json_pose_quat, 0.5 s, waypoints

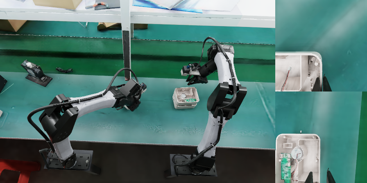R 412 -293 149, -5 50 -87, 99 12 1, 18. L 310 0 74, 34 -32 -88, -69 -72 -1, 3. Camera -100 -19 884, 51 1 -86, 4 -100 1
{"right": {"position": [0.412, -0.293, 0.149], "rotation": [0.189, -0.640, -0.724, -0.176], "gripper": 0.018}, "left": {"position": [0.310, 0.000, 0.074], "rotation": [0.085, 0.900, -0.364, 0.224], "gripper": 0.003}}

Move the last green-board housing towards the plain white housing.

{"right": {"rotation": [0.188, -0.640, -0.724, -0.177]}, "left": {"position": [0.254, -0.047, 0.061], "rotation": [0.115, 0.835, -0.502, 0.196], "gripper": 0.000}}
